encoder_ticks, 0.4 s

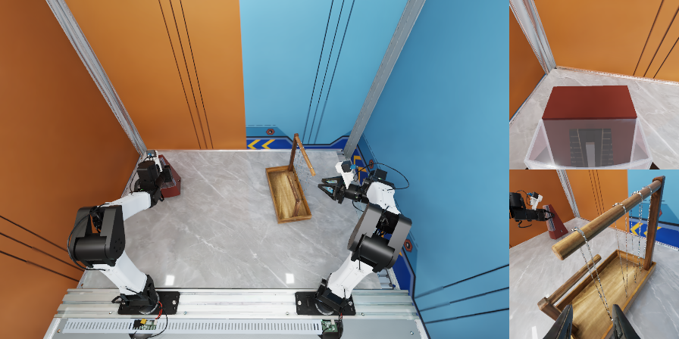R joints -30 102 75 -52 -76 -66, 375 -330 198, 52 82 -23, 79 -56 -24, 38. L joints 3 99 55 21 -8 -3, 500 356 149, 90 19 -39, 21 -98 -1, 59. Camera -125 -70 881, 64 1 -77, 0 -100 -1
1711,3206,2898,1454,1179,1300,38,2076,3180,2675,2288,1953,2013,59

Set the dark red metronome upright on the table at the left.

1711,3206,2898,1454,1179,1300,37,2087,3185,2643,2387,1966,2025,19
